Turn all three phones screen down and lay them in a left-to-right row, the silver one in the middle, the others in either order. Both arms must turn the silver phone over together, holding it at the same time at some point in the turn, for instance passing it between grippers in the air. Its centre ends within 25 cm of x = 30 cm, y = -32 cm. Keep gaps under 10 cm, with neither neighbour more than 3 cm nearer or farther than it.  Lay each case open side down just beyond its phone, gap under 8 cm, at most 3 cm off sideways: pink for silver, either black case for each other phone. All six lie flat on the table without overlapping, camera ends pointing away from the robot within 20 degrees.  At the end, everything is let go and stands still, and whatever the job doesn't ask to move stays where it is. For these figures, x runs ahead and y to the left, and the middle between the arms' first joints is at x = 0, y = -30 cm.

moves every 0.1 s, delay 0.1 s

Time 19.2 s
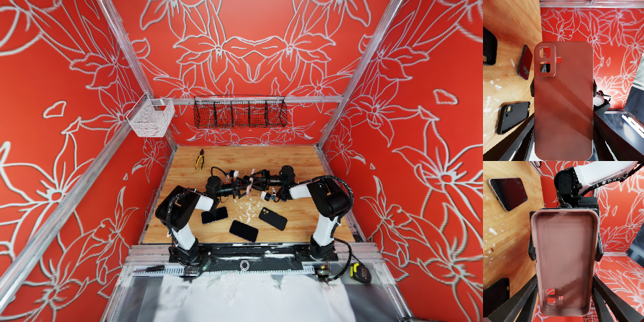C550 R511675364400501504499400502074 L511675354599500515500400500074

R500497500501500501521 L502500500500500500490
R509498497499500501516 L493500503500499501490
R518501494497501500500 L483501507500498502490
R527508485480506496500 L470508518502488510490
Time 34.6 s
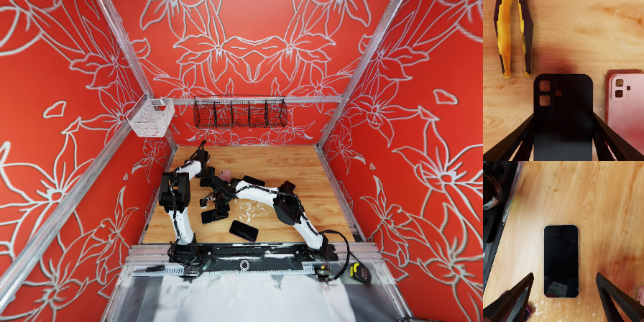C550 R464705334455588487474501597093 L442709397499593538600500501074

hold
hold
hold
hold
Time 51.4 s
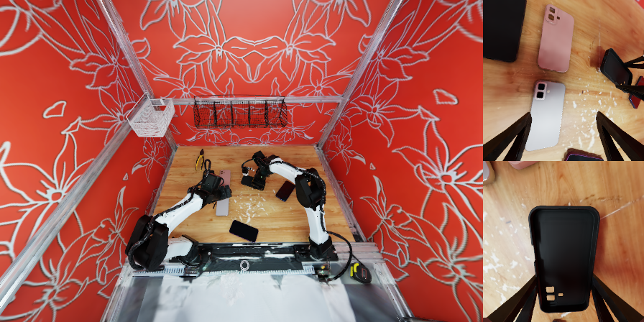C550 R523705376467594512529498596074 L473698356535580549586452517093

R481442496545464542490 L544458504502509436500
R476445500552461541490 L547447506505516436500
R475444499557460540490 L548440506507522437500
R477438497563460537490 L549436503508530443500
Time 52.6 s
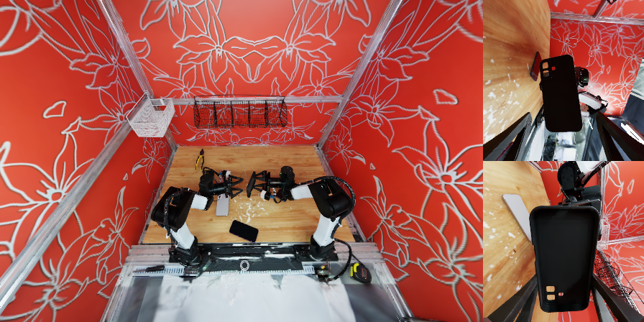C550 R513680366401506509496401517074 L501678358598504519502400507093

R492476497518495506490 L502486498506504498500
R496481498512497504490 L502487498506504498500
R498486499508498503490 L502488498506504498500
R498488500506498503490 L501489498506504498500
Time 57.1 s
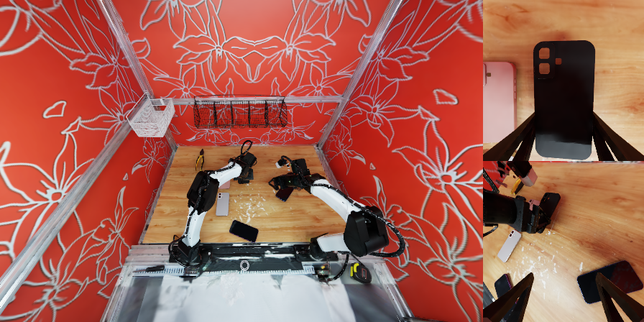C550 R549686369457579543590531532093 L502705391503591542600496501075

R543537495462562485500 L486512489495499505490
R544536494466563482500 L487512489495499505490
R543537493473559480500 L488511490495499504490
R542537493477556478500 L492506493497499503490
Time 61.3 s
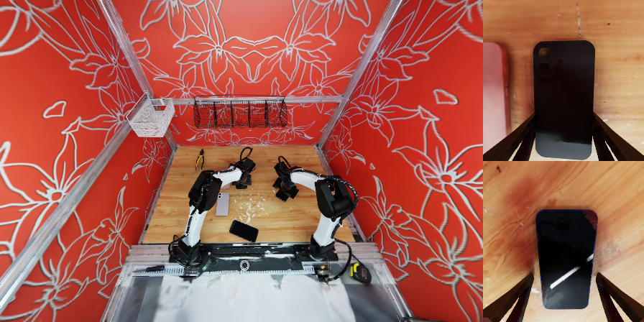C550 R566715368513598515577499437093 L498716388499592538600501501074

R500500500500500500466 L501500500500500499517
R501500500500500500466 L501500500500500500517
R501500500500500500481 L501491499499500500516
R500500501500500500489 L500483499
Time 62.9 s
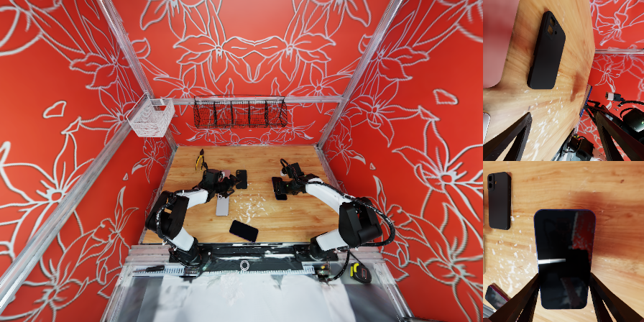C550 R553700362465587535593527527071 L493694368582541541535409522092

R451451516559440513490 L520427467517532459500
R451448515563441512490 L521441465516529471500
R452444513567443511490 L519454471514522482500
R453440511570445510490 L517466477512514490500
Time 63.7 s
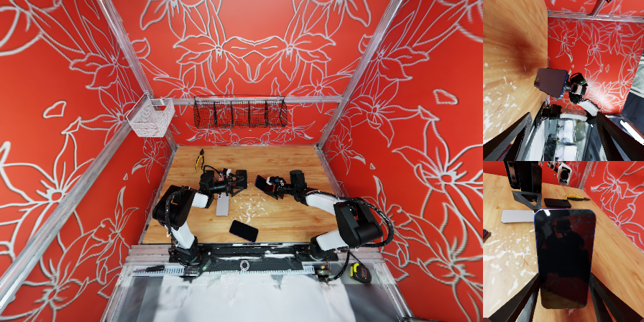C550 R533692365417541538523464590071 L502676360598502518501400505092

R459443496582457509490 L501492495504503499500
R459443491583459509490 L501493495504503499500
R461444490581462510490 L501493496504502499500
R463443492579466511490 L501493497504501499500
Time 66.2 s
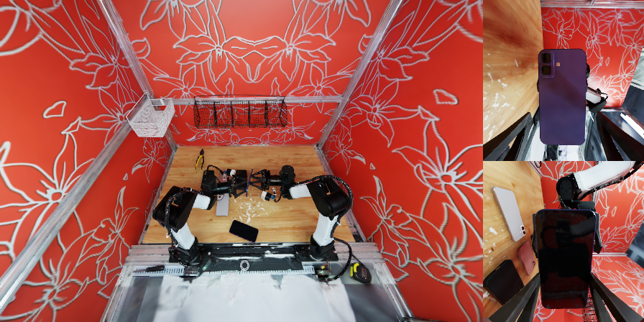C550 R512675365400500504500400501071 L508674355599500513500400501092

R500498500 L507501502
R500498500 L504501503
R500498500 L502501503499498500466
R500498500 L502501503499498500466
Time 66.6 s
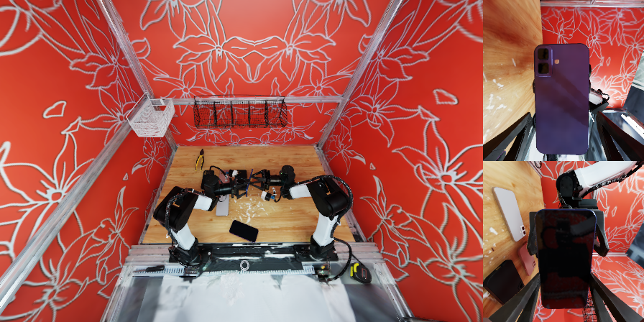C550 R512675365400500504500400502071 L510674355599501514500400501079

R500498500 L502501502499499500480
L502500502500499500488
R501499500500501500524 L502500502500499500488
R501499500500501500524 L502499502500499500488
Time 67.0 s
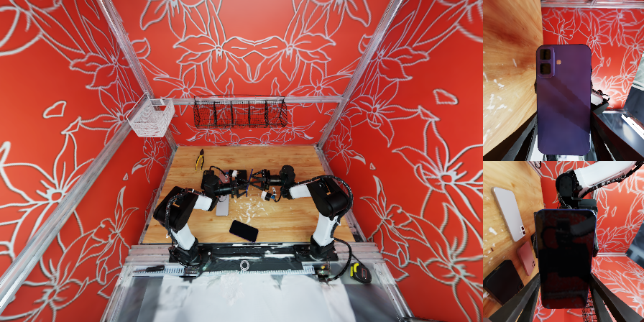C550 R512674365400500503500400501076 L510675355599501515501400502072

R509500497498501500518 L494500504
R517505494495501499500 L485499506501498500490
R515513482476503495500 L467505503504490506490
R511519471458505492500 L452511501506481512490
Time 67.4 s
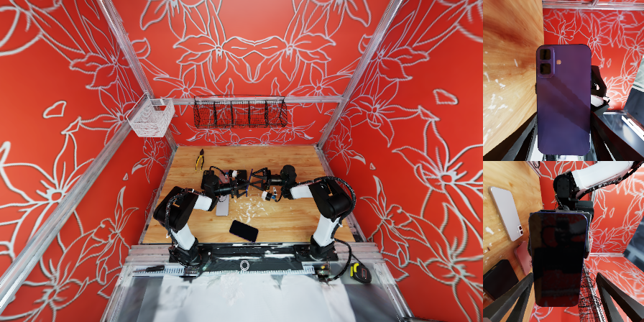C550 R514672363400500505500400502093 L507676356598503518502400503072

R500526461440508486500 L442515494510475522490
R492535459428511481500 L439518494512472530490
R487545457422516475500 L436528495510473540490
R488555457419521469500 L434541494504474547490
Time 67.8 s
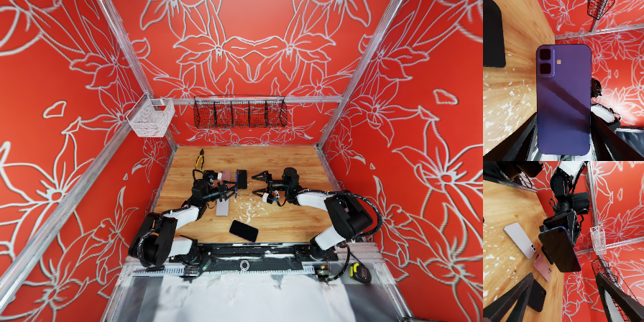C550 R511670350401513507491413548093 L488675353587517546524403492071

R490560458422526462500 L433552491497478554490
R491557459426530458500 L433553488492483557490
R493554458435535454500 L432544488490490559490
R497554456442538450500 L431535487490495560490
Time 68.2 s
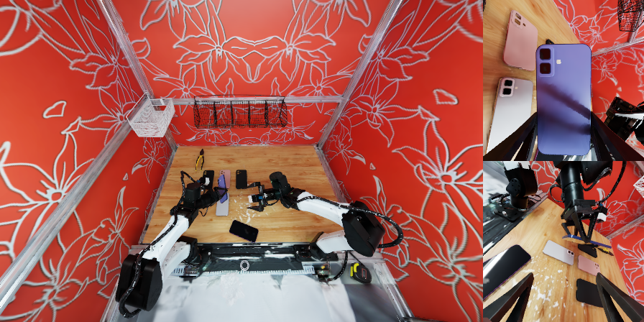C550 R502679335413549504484464592093 L469688350556556560569428504071

R500557454452542446500 L431533485486502559490
R503561455461545442500 L432533483483507558490
R508565458474546442500 L439536484482509551490
R513563461485545444500 L447537485482511543490
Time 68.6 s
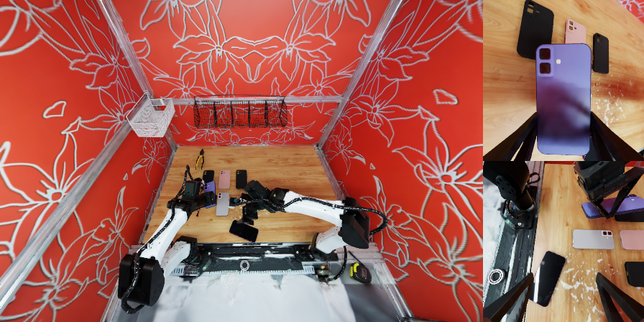C550 R493687318445584502507503600093 L451698347518586548597475508071

R521559478493535458500 L463532490488508528490
R526553493497525471500 L477526497494505517490
R528539505498517482500 L488515500499503508490
R522528507499511487500 L493508501500501504490
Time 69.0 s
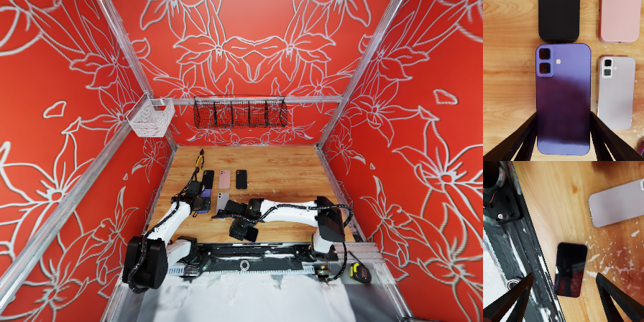C550 R494698311472596508531502595093 L443707343501593538600498501072

R518524504498507490500 L496502503
R517523502498505490500 L496500504
R517523501497504490500 L497501502
R517523501497503490500 L497501501
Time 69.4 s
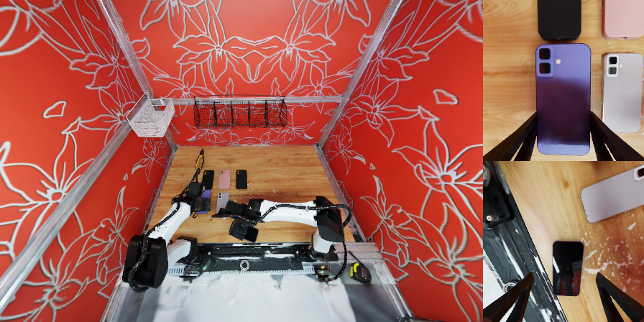C550 R494699312474596509535501594093 L443707344501592539600499500072

R515521501497503491500 L497501501
R511513500498502494500 L498501501
R505504500
hold
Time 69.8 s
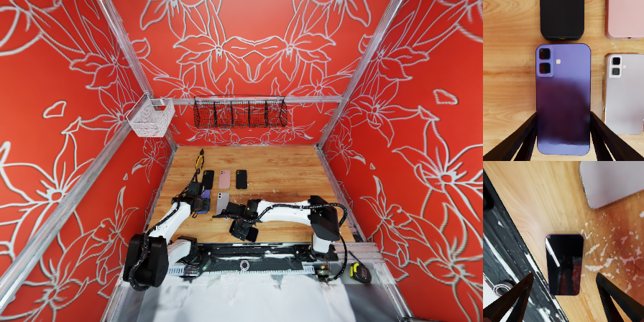C550 R498704312482598507537500593093 L442708344500592538600500501072

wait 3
R497506500 L500504501
R496514501 L500510502
R496513501 L500510501
R495516501 L500512499
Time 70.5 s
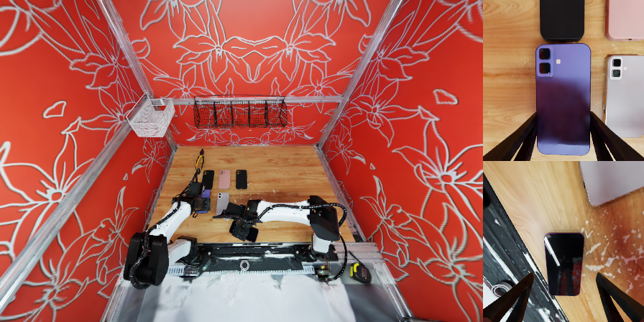C550 R499707312483598507537500593093 L442710345500592538600500501072

R493514501 L500511499
R492514502 L500511499
R493514502 L500511498
R493512501 L500509498
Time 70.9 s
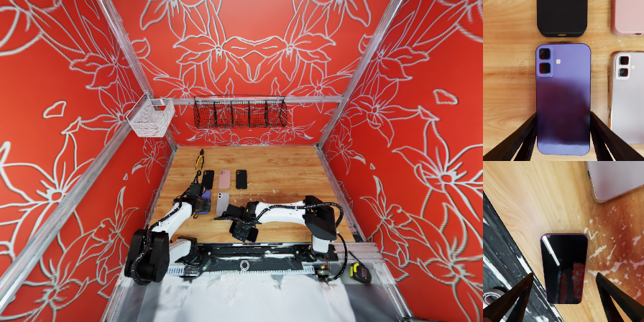C550 R499711312484598507537500593093 L442712344500592538600500501072

R493508501 L500506499
R494508501 L500507498
R495509501 L500508496
R497511500 L500510495
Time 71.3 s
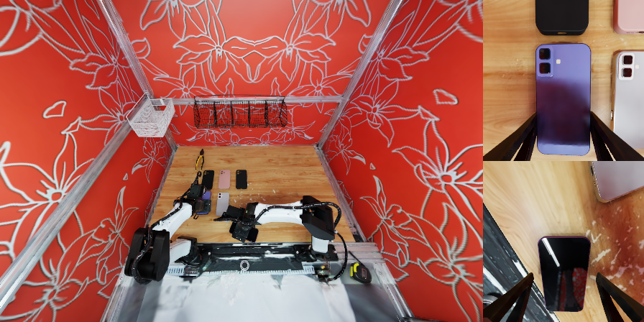C550 R498713312483598507537500593093 L442714344500592539600500501072

R496508500 L500508495
R495505501 L500505497
R494502501 L500503498
R495502501 L500503498
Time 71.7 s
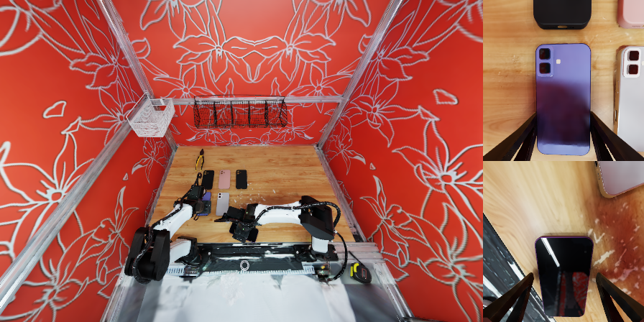C550 R499715312483598507537500593093 L442715344500592539600500501072

R495502501 L500503497
R496502501 L500503497
R496502500 L500503497
R497501500 L500502498
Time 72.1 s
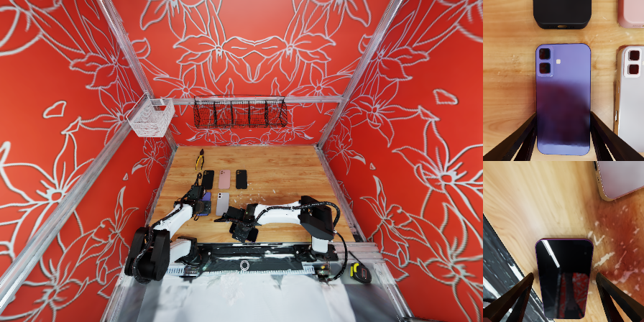C550 R498715312482598507537500593093 L442715344500592539600500501072

hold
hold
hold
hold
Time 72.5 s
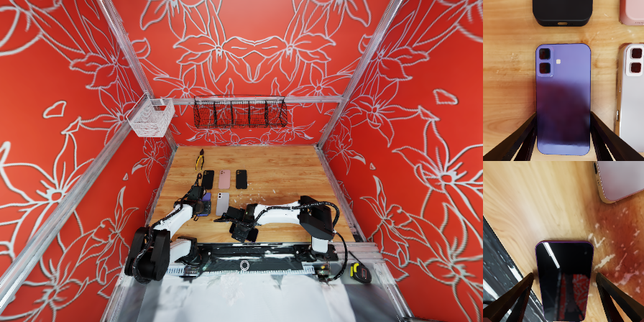C550 R498715312482598507537500593093 L442716343500592538600500501072

R500500499500500500466 L500500500500500500516
R500500499500500500466 L500499500500500500516
R499500500500500500480 L500490499500500500520
R499500500500500500489 L500482497499500500508
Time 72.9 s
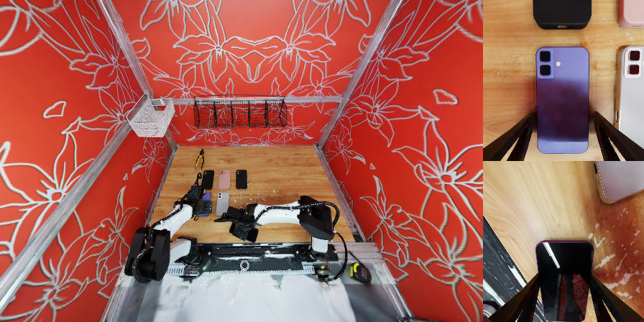C550 R498715312482598507537500593071 L442715344500592540600500501089

R499491500500500500489 L509465500503497492505
R499482500500500500489 L518450505508494484500
R502464505498506505490 L535448510513490469500
R502446511496512511490 L547454510515489456500
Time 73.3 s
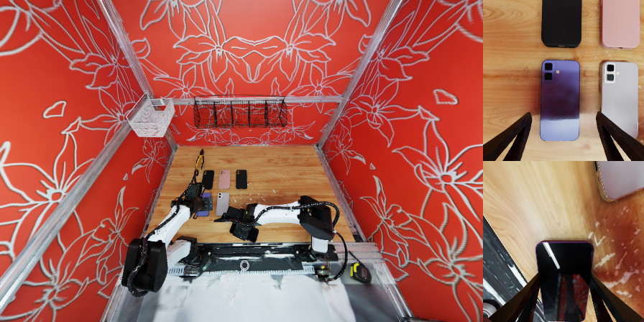C550 R498715312483598507538500592071 L445703347507586550599489505093

R505438524491525524490 L557463511512491446500
R506435534488535535490 L564466515511495441500
R509445538484541542490 L568466517508501438500
R507456538481541545490 L570458521507506436500
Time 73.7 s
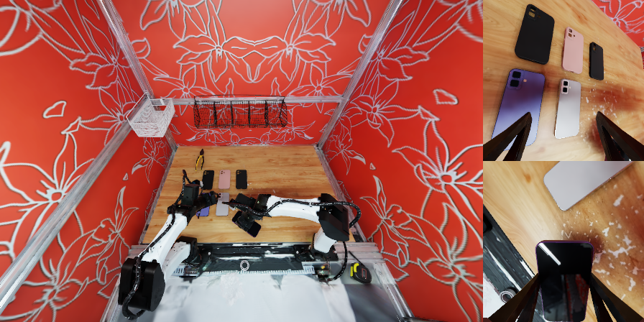C550 R505701322464593508564519575071 L460696350540568562581442511093

R499458539479538550490 L573450522506514437500
R494453543481535554490 L575443522505520438500
R491444548483531559490 L576438519503527443500
R491437552485528562490 L575433515503532446500
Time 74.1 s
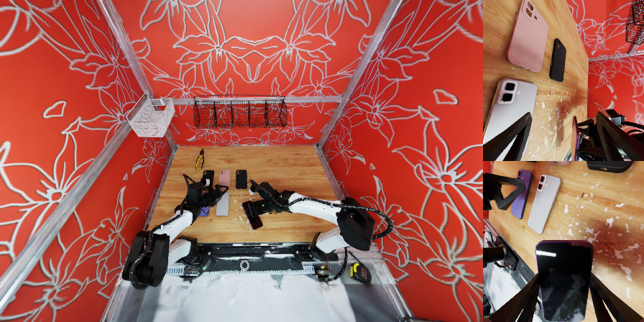C550 R512699335436576513575558532071 L480692358574538556538408512093

R492429556487522565490 L565432508506529457500
R495423559490518566490 L556433504509525467500
R495420559495510563490 L541441497512518478500
R497420556499504560490 L528456493510511486500
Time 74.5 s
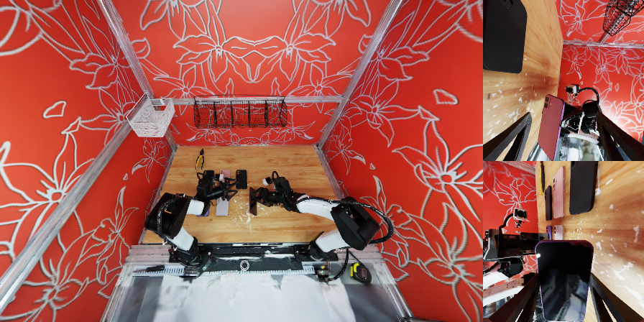C550 R515692353414542527543590495071 L497682361592510538507401508093

R490426541504499548490 L516472493507507492500
R485432527509497537490 L509483497504505495500
R485437513513495526490 L505488500504503497500
R488439505516495518490 L504490500503503498500
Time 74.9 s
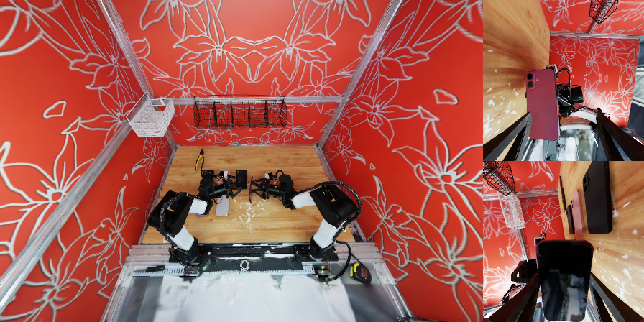C550 R513687364406517531512598484071 L500677360594503535502400505093

R492447502516495513490 L504490500503503498500
R494458500514496510490 L504490500503503499500
R494463500514497508490 L504491500503502499500
R495465500514497507490 L503494499502502499500
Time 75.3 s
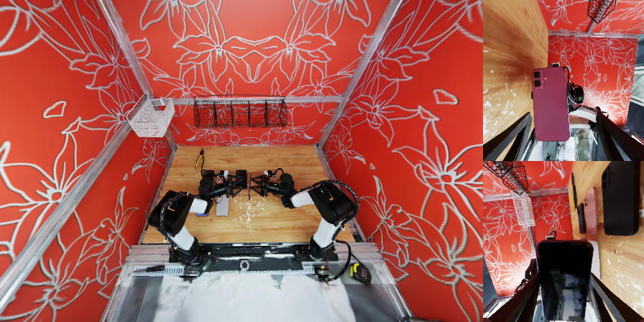C550 R512681365405510530506599487071 L501675360594502534501400503093

R496469500513498506490 L502498498
R497475499510498505490
R498483498507499503490
R499488499504500502490
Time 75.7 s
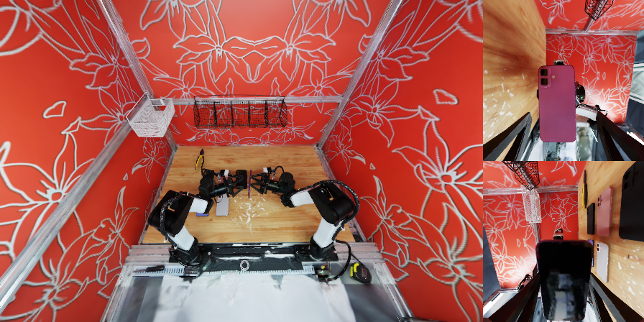C550 R511675365404503529502600496071 L501674360595501533500400502093

R500493500
R500497501
hold
R500502501
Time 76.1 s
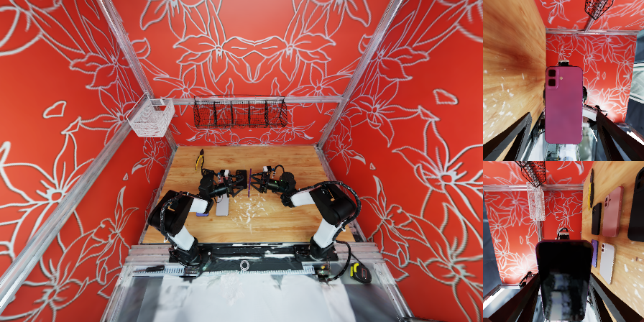C550 R511673365404501528500600499071 L501674360595501533500400502093

R500502501
R500502501
R501502501
R501502501
R501502501
R501502500
R501502500
R501502500 L506500497
R500502501 L512500494
R500502501 L520500490
R500502501 L522500490
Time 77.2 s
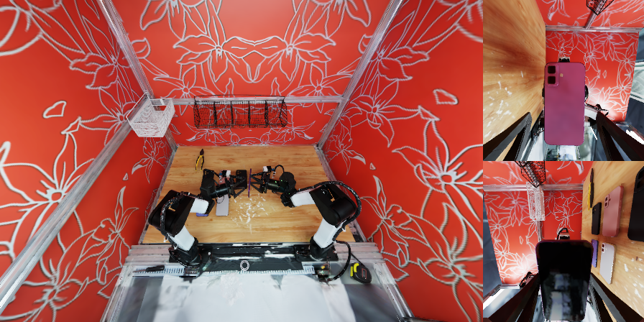C550 R511673365404501528501600498071 L506675357595501530500400502093

L517500493
L512500497501496500500
L504500502501496500500
L501500503501496500500
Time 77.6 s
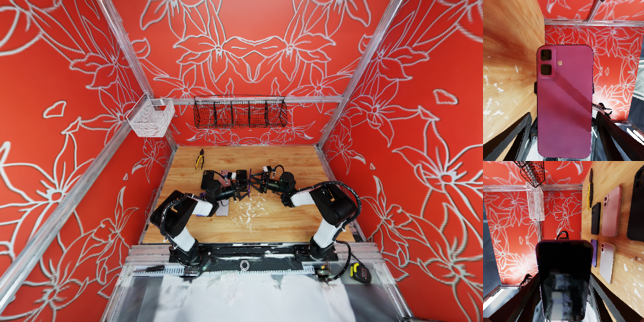C550 R511673365404501528501600498071 L512675354596501529500400502093

L499500503501497500466
L499500502501498500466
L499500502500498500480
L500501502500499500488
